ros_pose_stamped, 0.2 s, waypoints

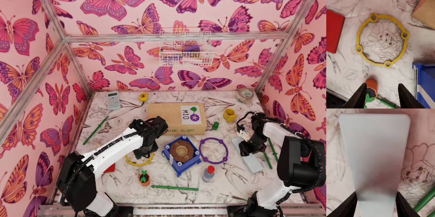R 274 -359 28, 0 -2 -100, 29 -96 2, 59. L 238 161 130, 22 17 -96, 47 -88 -5, 48. Camera -128 62 880, 64 1 -77, 0 -100 -1
right_pose: {position: {x: 0.2743, y: -0.3594, z: 0.0281}, orientation: {x: 0.989, y: 0.149, z: -0.001, w: 0.008}}
right_gripper: {position: 0.0588}
left_pose: {position: {x: 0.2380, y: 0.1608, z: 0.1296}, orientation: {x: -0.962, y: -0.234, z: -0.128, w: 0.055}}
left_gripper: {position: 0.0478}

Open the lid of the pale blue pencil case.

right_pose: {position: {x: 0.2763, y: -0.3647, z: 0.0347}, orientation: {x: 0.984, y: 0.142, z: 0.018, w: 0.102}}
right_gripper: {position: 0.0569}
left_pose: {position: {x: 0.2246, y: 0.2337, z: 0.1089}, orientation: {x: -0.896, y: -0.406, z: -0.151, w: 0.099}}
left_gripper: {position: 0.0470}
